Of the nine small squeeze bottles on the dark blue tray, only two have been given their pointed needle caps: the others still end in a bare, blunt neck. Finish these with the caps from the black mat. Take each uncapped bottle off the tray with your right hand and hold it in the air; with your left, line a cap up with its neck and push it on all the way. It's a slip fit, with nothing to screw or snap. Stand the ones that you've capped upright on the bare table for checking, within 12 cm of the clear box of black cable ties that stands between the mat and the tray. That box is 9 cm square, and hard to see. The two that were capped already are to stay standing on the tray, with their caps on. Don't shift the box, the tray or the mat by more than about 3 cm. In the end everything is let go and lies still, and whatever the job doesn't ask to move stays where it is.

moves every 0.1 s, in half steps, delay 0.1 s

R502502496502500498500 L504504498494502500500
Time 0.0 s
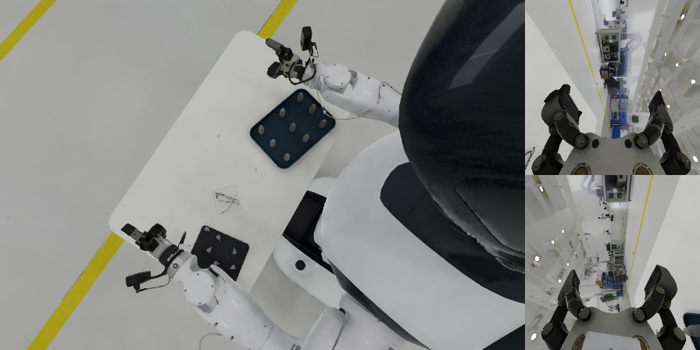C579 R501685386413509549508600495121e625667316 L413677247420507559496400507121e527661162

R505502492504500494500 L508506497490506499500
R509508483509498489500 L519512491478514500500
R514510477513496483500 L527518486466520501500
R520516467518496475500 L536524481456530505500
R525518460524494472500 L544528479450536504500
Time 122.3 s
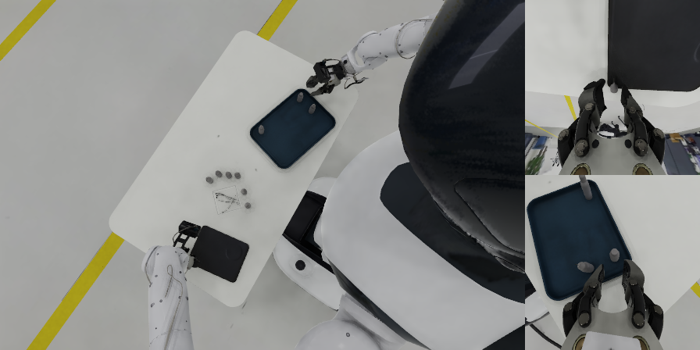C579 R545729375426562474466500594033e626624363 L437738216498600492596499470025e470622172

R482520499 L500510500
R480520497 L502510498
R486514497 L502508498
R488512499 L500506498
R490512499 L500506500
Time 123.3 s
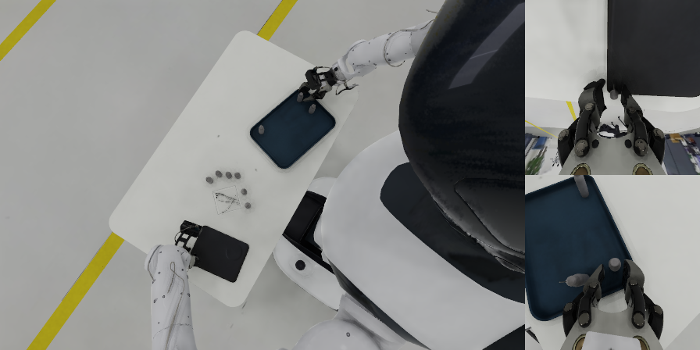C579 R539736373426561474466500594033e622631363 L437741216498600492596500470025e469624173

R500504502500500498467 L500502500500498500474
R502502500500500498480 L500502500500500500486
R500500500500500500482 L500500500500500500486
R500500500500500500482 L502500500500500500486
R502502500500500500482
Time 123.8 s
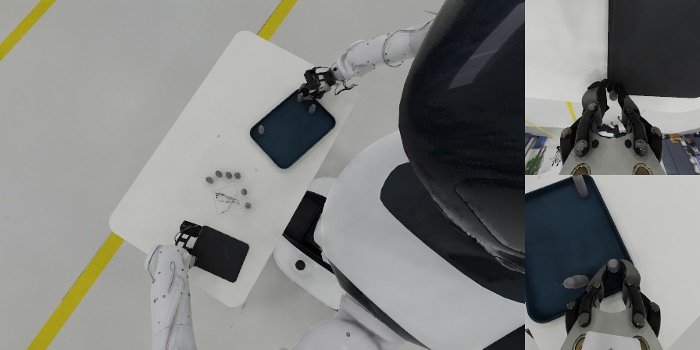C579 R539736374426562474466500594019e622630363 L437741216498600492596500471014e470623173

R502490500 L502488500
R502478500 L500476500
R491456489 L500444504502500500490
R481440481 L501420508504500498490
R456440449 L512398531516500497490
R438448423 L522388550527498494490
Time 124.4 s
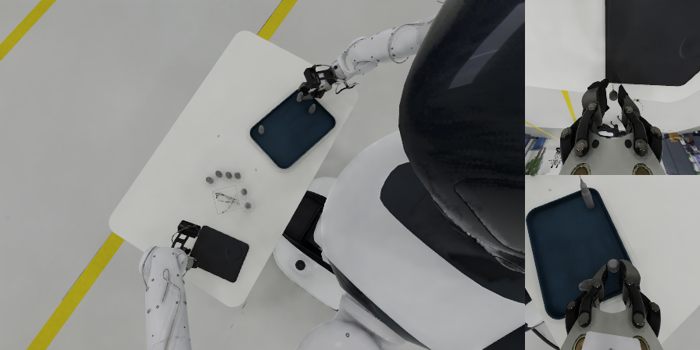C579 R536727369426563475467499594019e625626364 L439727218500600496596499471014e471617167

R423460398 L539398569535498491490
R420468394500496502490 L544412581541500489490
R416474389 L554428588545500487490
R414472389 L553438590547498487490
R414472389 L555448590549498488490
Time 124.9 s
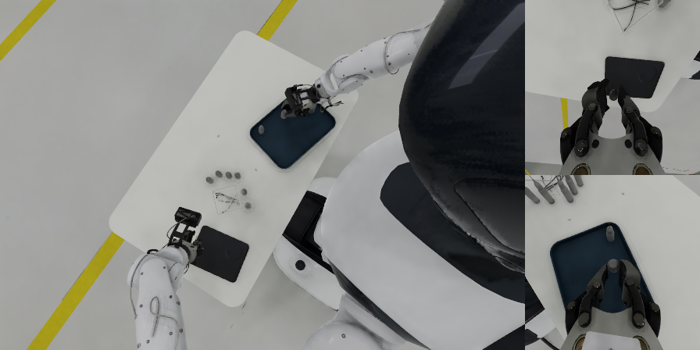C579 R515720341427564474466499594019e621630363 L453705242511592537596499472014e475610156

R414472387498496504490 L558454588549498486490
R414472387496496504490 L558462587549498486490e515516485
R414474387e450572474 L558468587551500486490e511526493
R419476396e448570470 L562476585553500486490
R425476400 L562480585553498484490
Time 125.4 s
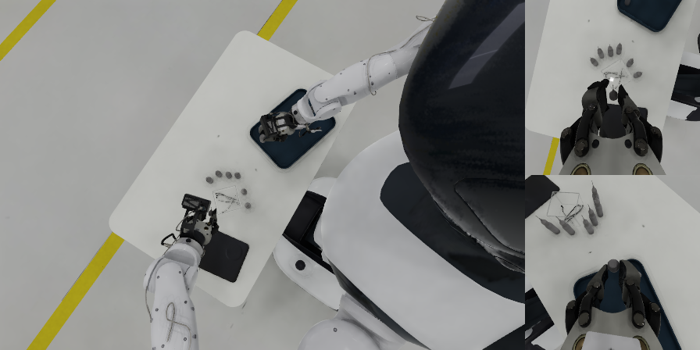C579 R498716318427563473465499594019e612641360 L465696263520566572596501473014e477614155

R442480419498498502490 L562486585551500484490
R451482432 L560490585551500484490
R467488457 L558496583549500484490
R478492472 L556502580545500485490
R489498489 L549510574537500489490
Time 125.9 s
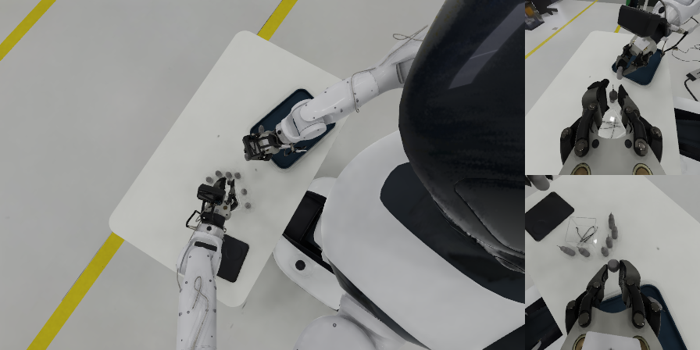C579 R487713304427562472464500593019e602650355 L479691286525523594597500474014e477628164

R496500496 L543516567529500492490e516576555
L528522554516500495490e517560547
L517524547508498497490
L506518531
L507512519
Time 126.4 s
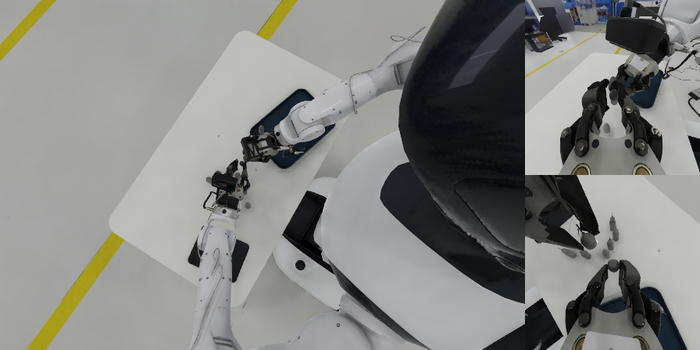C579 R487713304427562472464500593019e601651355 L486696299525509596597500475014e479641174

L501506508
L502502504
hold
hold
L502500506
L503500510
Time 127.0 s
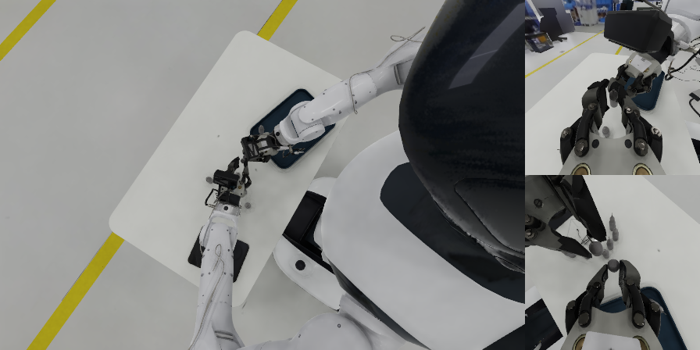C579 R487713304427562472464500593019e601651355 L486697300525509596597500475014e479642177

L505502518
L504504522
L505504520
L501502514
L499506510
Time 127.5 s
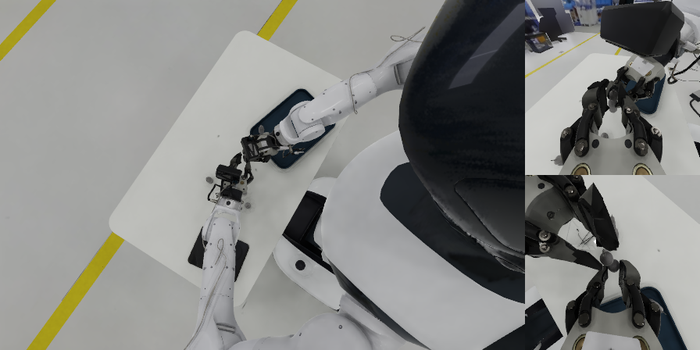C579 R487713304427562472464500593019e601651355 L488698304525509596597500475014e479644180

L499510508
L500510506
L502510502
L502510500
L500506500
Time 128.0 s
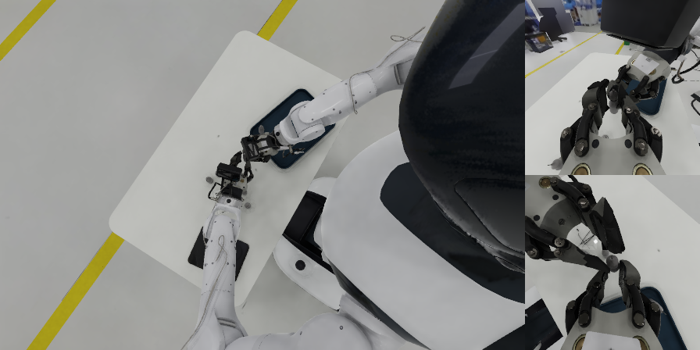C579 R487713304427562472464500593019e601651355 L488700305525509596597500475014e480645182

hold
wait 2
L502502500
L502504500
L502508500
L500508500
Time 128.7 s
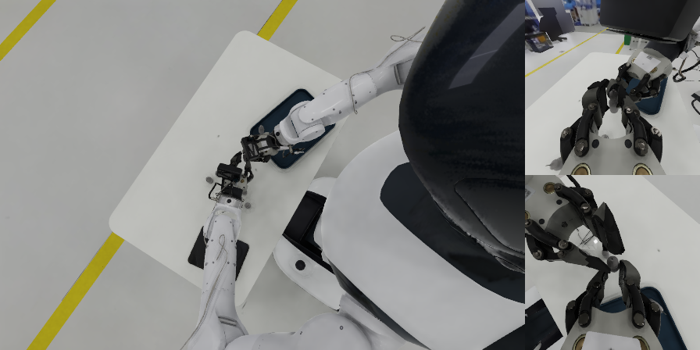C579 R487713304427562472464500593019e601651355 L488701305525509596597500475014e480646182

L502510500
L502512500
L502510500
L500504498
L502500498
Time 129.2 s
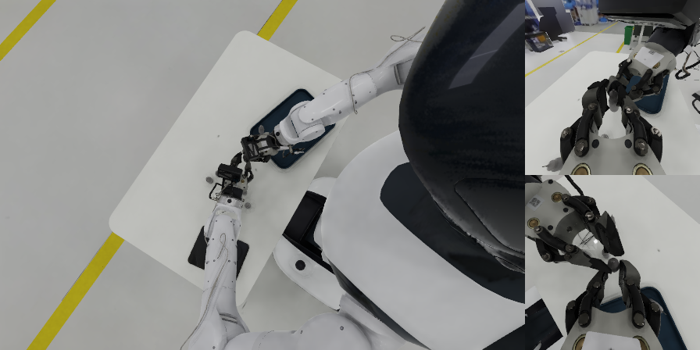C579 R487713304427562472464500593019e601651355 L488703305525509596597500475014e481647183

L502502498
L500504500
L500508500
L502508500
L502506498
L502504498500502500514
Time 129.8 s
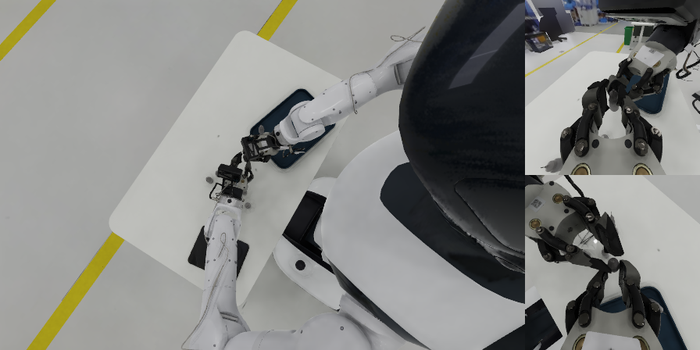C579 R487713304427562472464500593019e602651355 L488703306525508597597500475014e481647184

L500504498500502500507
L500504500498500500505
hold
hold
hold
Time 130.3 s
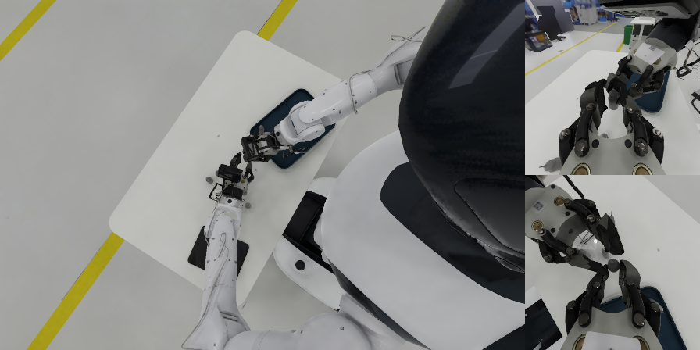C579 R487713304427562472464500593019e602651355 L488704305525509596597500475021e481647184

hold
L498496496
L499494492
R503504490 L493492479
R505510482 L488492469
R517526455498502500490 L485488455
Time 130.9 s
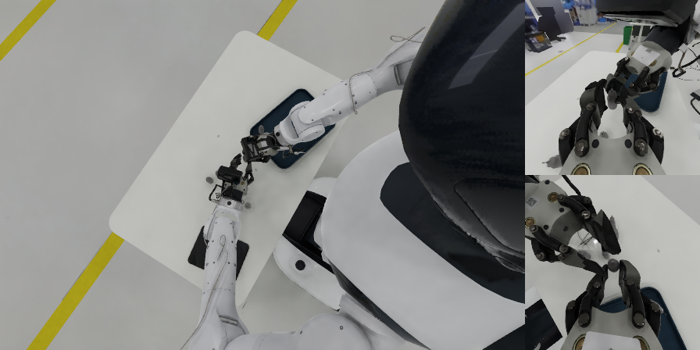C579 R487713303426562472464499593019e601652353 L487702302526509596597500474021e480645180

R527538434498504500490 L486486447
R534548414496504498490 L483484435494500502500
R533552408496504498490 L479482426488500503500
R530554416498504498490 L478480422486500505505
R528554426498504498490 L478478420486498505505
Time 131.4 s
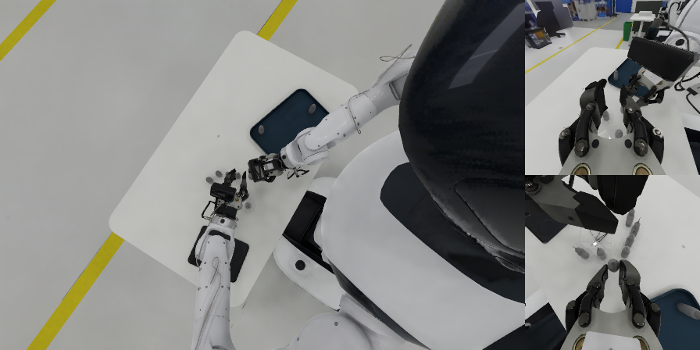C579 R493724283425561475468500595019e600660345 L483697284525516595597500474023e479634166

R516554445 L478480422484498503500
R509554459498502498490 L478480422484500503500
R501548480 L479482430486500505500
R499542490 L481484436488500505500
R498530496 L486486447490500503500
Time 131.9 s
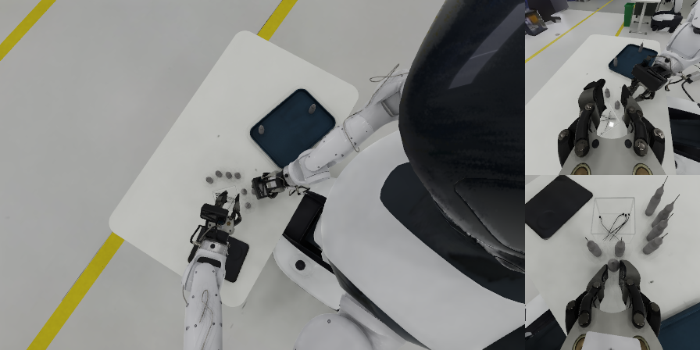C579 R494734277424561476470501595019e599665338 L479692268525527593597500474025e481622154

R500520496 L485490455490498503500
R504510496 L489492465492498503500
R504508498 L490494471494500502500
R504506498498500498515 L493496479
R504506498498500498515 L493498485496500502500
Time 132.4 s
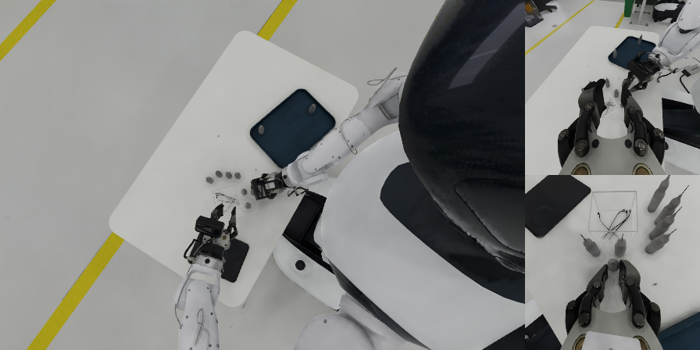C579 R493736276425561475470501595020e598665337 L476690260525533591597499474025e483615149

R504504500500500500513 L496498494
R504504502 L496500498
R504504502
R502504502
hold
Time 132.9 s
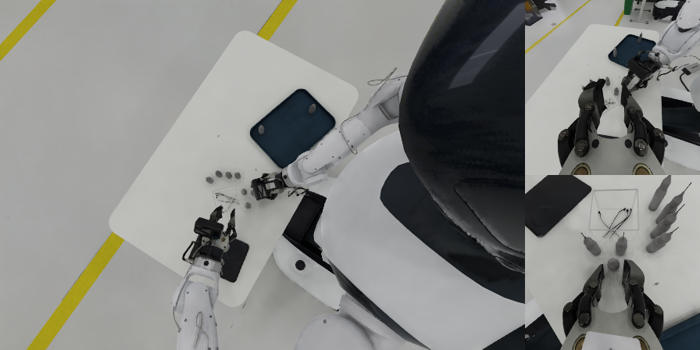C579 R494737276425561475470501595033e598665337 L476690259525534591597500474025e483614148

hold
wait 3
R506492500
R512484503
R525466508
R537450513
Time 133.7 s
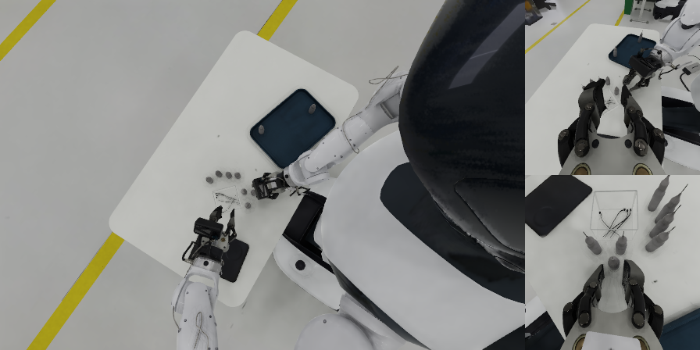C579 R496733277425561475470501595033e601663340 L476690259524534591597500474025e483614148

R557434520
R572426525
R576432526502498500500
R570440525
R559454522
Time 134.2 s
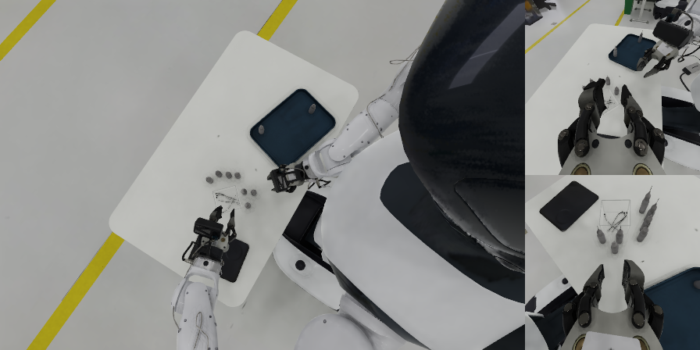C579 R511717282424560475469501595033e613654349 L476690259524534591597500474025e483614148

R547462518504500498500
R531476512
R520484505
R510494505
R504496502
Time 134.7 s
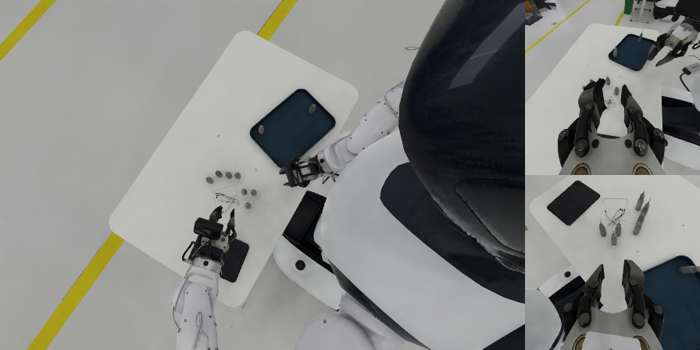C579 R519711284425562476469500595033e619648353 L476690259524534591597500474025e483614148

hold
hold
hold
hold
hold
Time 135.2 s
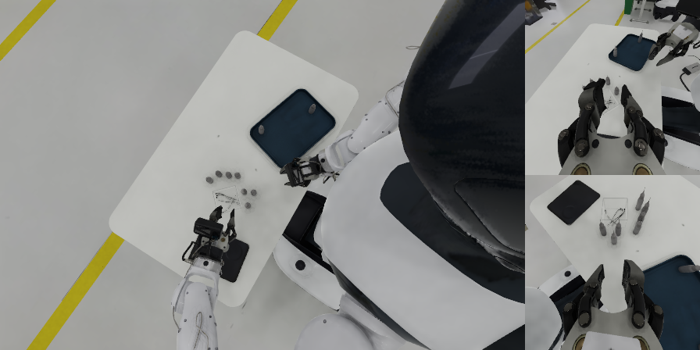C579 R519711285425562476469500595033e619647354 L476690259524534591597500474025e483614148

hold
hold
hold
hold
hold
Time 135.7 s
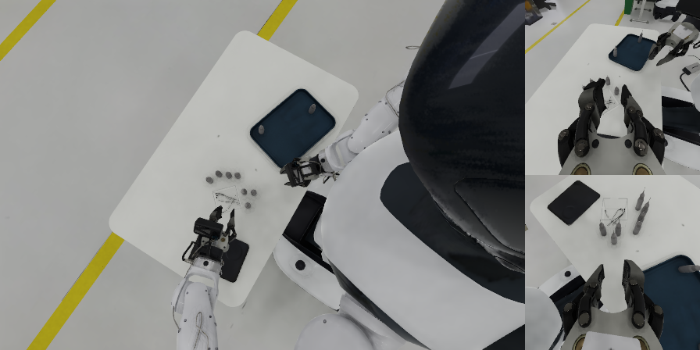C579 R519711285425562476469500595033e619647354 L476690259524534591597500474025e483614148

hold
hold
hold
hold
hold
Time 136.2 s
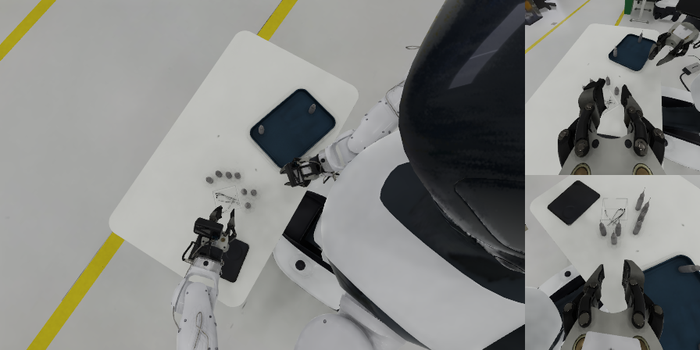C579 R519711285425562476469500595033e619647354 L476690259524534591597500474025e483614148

done
